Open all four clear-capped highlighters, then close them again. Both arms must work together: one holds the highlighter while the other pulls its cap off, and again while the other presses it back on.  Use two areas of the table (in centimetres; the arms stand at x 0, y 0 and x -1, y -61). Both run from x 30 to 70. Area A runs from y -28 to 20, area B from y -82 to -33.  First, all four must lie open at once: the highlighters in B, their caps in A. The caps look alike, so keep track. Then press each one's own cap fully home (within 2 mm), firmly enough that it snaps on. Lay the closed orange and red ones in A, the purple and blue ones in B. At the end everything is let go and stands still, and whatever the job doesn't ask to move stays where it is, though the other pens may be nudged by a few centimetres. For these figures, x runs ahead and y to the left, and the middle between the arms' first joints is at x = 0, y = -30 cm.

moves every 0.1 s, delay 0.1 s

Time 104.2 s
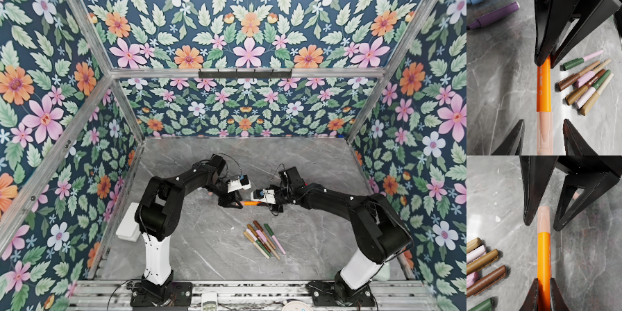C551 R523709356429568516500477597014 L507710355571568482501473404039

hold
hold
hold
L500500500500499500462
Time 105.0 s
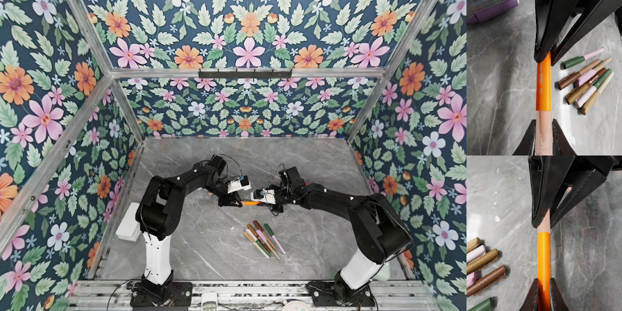C551 R523709356429569516500477597014 L507711355570569481502472404014

L500500500500500500487
R505501500499500499490 L495501500500499501490
R510502500499501498490 L490502500499499502490
R516504500498502497490 L485503500499498503490
R521506500498502496490 L481505499499498504490
R526508500498503495490 L476506499499498505490
R531510500497504494490 L471507499498498506490
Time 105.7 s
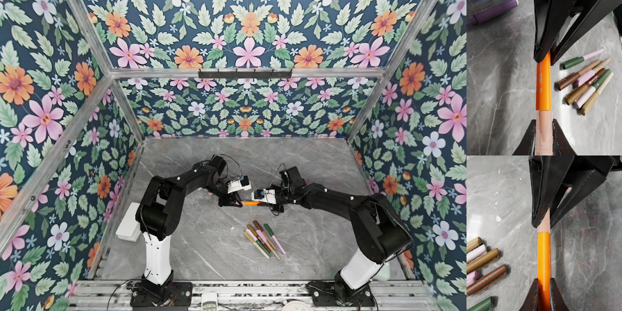C551 R523708356428568515499477597014 L507710354571568481501472404014

R536512500497505492490 L465509498498497507490
R537512500497506491490 L463509498498497508490
R527510498498503492490 L472506494498499506490
R523507497499502493490 L478502494499500504490
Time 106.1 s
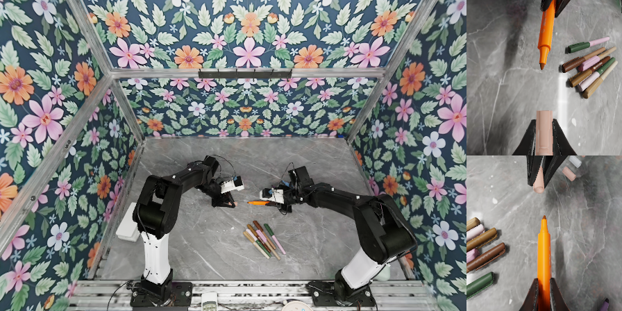C551 R533711356431571517504481598014 L499713355567572481507469405014

R519504500498505495490 L482499499501496502490
R517503504496509496490 L484497505503492500490
R514500508494514499490 L486493512507487499490
R514499511492519500490 L489487522511482498490
